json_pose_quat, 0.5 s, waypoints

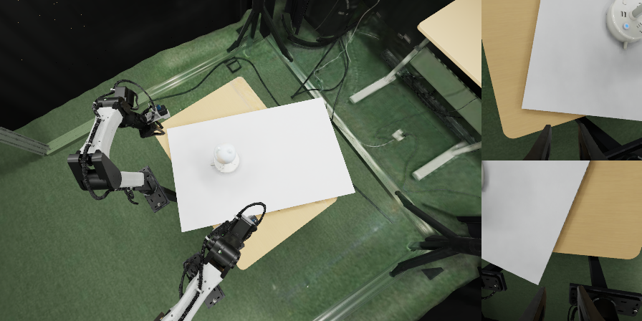R 204 -130 193, 8 18 -98, 2 -98 -18, 32. L 192 379 155, 44 -27 -86, -22 -96 19, 27. Camera 266 -119 1051, 14 21 -97, 83 -56 0
{"right": {"position": [0.204, -0.130, 0.193], "rotation": [0.090, -0.995, -0.004, -0.039], "gripper": 0.032}, "left": {"position": [0.192, 0.379, 0.155], "rotation": [0.118, 0.960, -0.085, 0.238], "gripper": 0.027}}

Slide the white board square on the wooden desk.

{"right": {"position": [0.172, -0.064, 0.140], "rotation": [0.079, -0.995, 0.002, 0.064], "gripper": 0.012}, "left": {"position": [0.170, 0.414, 0.091], "rotation": [0.111, 0.906, -0.131, 0.388], "gripper": 0.006}}
